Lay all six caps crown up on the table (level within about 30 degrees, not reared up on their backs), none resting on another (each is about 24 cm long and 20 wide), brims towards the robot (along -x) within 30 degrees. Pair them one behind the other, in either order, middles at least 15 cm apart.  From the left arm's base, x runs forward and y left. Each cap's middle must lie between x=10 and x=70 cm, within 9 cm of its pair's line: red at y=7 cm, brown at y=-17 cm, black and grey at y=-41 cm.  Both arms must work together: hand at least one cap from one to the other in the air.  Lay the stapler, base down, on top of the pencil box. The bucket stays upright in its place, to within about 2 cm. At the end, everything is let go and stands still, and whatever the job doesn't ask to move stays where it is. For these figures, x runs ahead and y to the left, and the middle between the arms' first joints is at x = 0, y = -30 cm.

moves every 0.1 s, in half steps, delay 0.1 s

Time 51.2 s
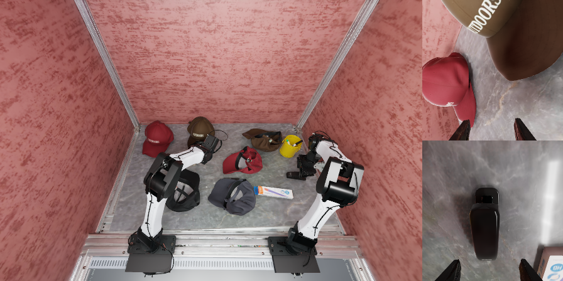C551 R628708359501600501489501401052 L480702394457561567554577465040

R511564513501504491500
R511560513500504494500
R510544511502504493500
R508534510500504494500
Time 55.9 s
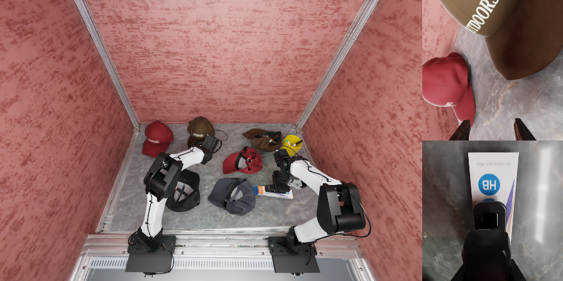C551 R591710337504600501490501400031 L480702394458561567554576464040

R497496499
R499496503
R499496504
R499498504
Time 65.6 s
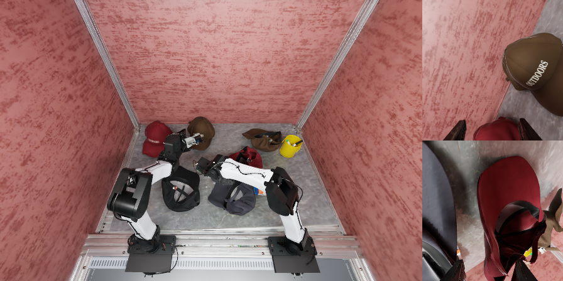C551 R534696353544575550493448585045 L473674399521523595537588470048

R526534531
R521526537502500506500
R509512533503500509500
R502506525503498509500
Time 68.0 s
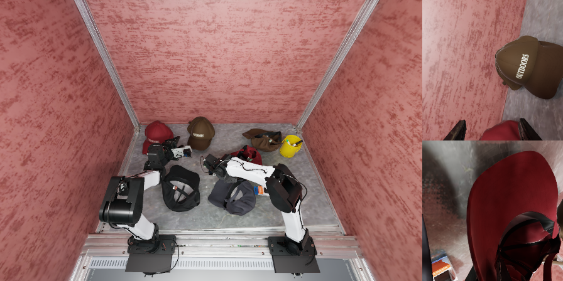C551 R539700360541576550493448585012 L467677387545518587520593470048

R504402494498496501490 L565480406530548519500
R507408489496494499490 L566476409529544515500
R502412487494490502490 L572472414529540511500
R494412489494484506490 L577468416528538507500
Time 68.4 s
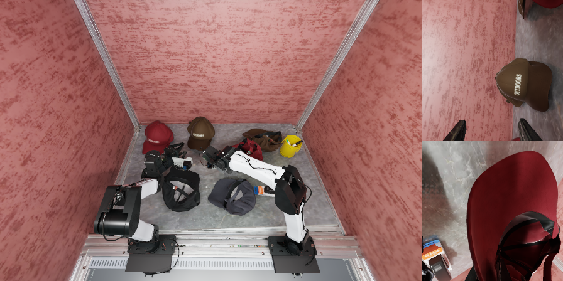C551 R537686360537577551493447584012 L473675375561512579508597479048

R488414489495478510490 L578466424527534503500
R482414489494472515490 L571466431523528500500
R480412490495466517490 L561468443519522500500
R478414493496462518490 L553472452516518499500
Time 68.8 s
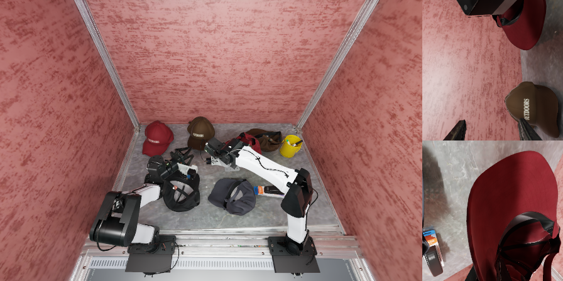C551 R534675360528580553490447584012 L483670367571505570505599488048

R485438494496470512490 L533482467512512498500
R483446495498470511490 L525492474508508499500
R480454496499472511490 L521496480504506499500
R478454497500472513490 L525498481502506499500
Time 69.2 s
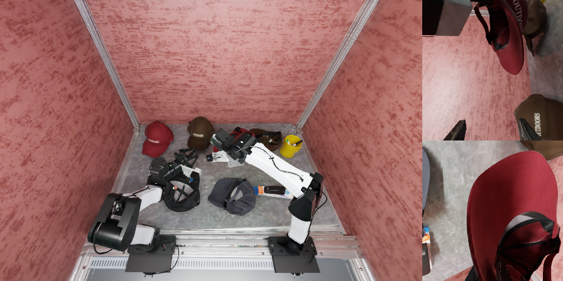C551 R532663359512583555480448583012 L490666362576498565506600495048

R481454500504478511490 L519502483
R482454502506482513490 L515502488500504500500
R482458504506484513490 L512502492
R481462507506486513490 L513502494
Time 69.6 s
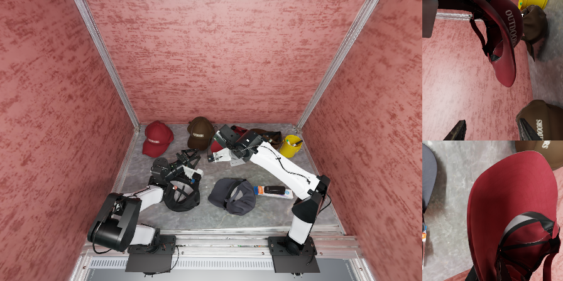C551 R531659358504584554473448581012 L492665361578498563506600496048

R481462507508486512490 L515500495
R481462507509488514490 L514500497499502498500
R481460507509488514490 L515500499
R481460507509490514490 L516500503
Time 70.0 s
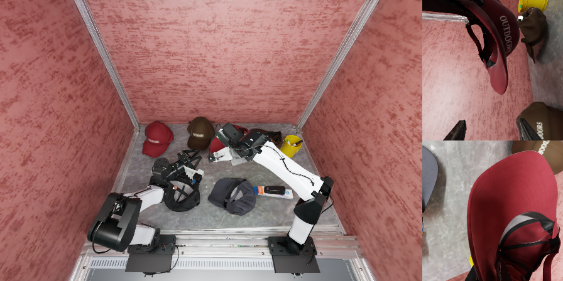C551 R530656357499584555469447579012 L494665360578497562507600496048

R482466508508492512490 L513498502
R484472508508494510490 L511498501
R486476509508496510490 L506500500
R486476509508498510490 L506502500
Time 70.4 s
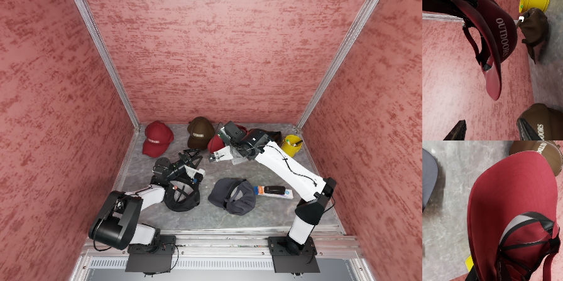C551 R529655357496583555468447578012 L495665361578497562507600496048

R486476509508498510490 L506502498
R488478508508500510490 L506502498
R490480508507500508490 L506500498
R493484505506500506490 L504500499
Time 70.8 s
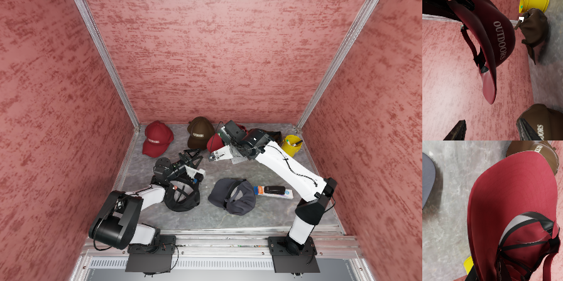C551 R529653358494582556468445577012 L495665361578497562507600496048

R495490504
R496498501
hold
hold
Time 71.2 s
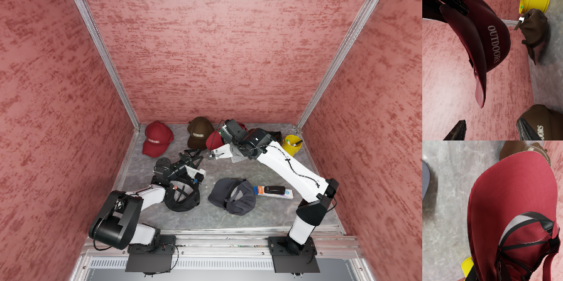C551 R528651358492581558470442576012 L496665361578497562507600496048

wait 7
R503502501 L506498504504498501500
R500500500 L511494509508496499500
L527488524517490500500
L538480538525486500500
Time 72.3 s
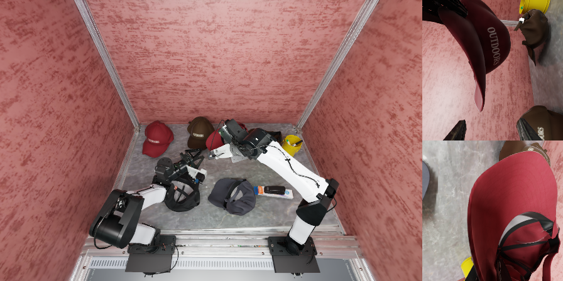C551 R528651358491581558470442576012 L497665361578497562507600496048

L542472549527486499500
L539470552525486500500
L529470547521488499500
L526474540517490500500
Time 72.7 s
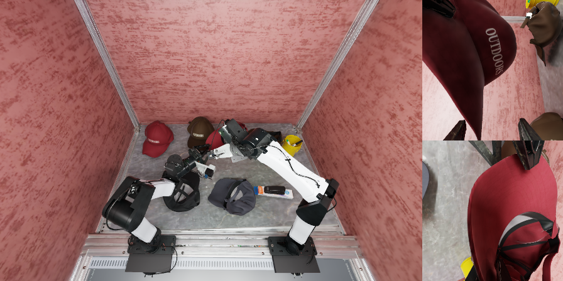C551 R528651359491580559470442575012 L506663368576492564508600504048

R503504501 L516484528511492501500
R503506501 L512492521507494502500
R501506502 L505498513505496502460
R500506500 L501502508505496502460
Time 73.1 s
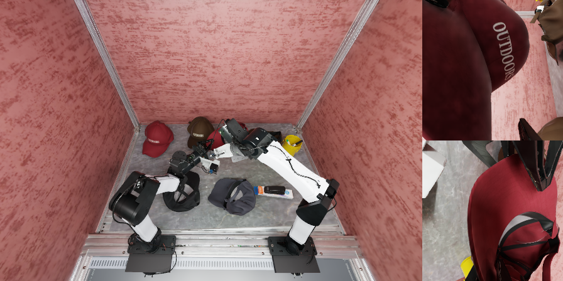C551 R528650358491581559470442576012 L509660373574488566509599508039

R498506501 L499506504503498503472
L499508503503498503491
L499502503506498504493
R497500497498500507490 L496498501508498504494
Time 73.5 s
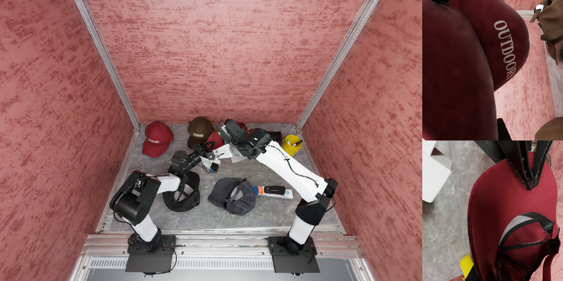C551 R528651359493581559468442575012 L510661373574489566508599507008

R497500497498500507490 L496500501507498502494
R497500499500500506490 L498500501507498502494
R497498499500500506528 L498498501505498502494
R497498499500500506528 L498496501505498502494
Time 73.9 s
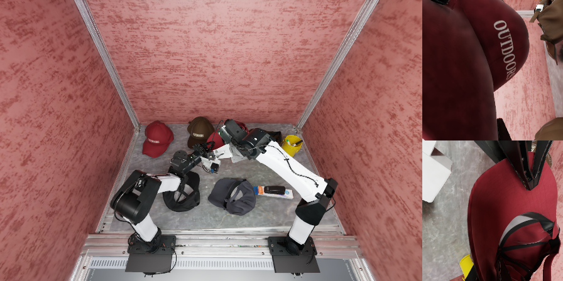C551 R528652359493581559468443575014 L510661373574489566508599508008

R497494497499500504521 L497494499
R505496496 L497494499
R508500497 L497494499
R508500497 L497496499
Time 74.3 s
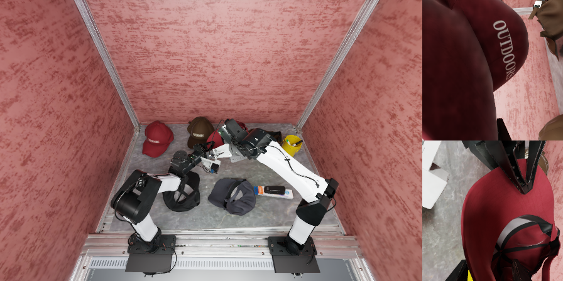C551 R527651359490581558471441576038 L510661374574489567505599511008

R508492493 L499496498
R510484486 L499496498
R511462471
R509442459
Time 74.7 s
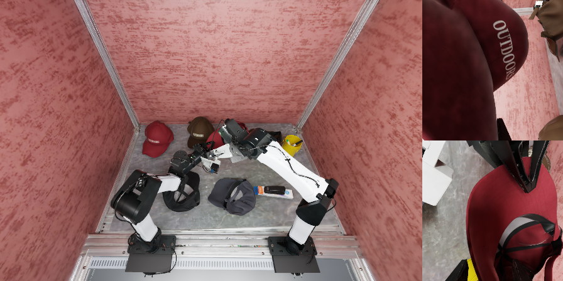C551 R528651358491581558470443576038 L510661374574488567506599511008

R511454458492506503500 L487498498494500496494
R511482458482510504500 L475500496489498493494
R512536475468518505500 L457502492480496486494
R506576487456522507500 L440500491474494479494
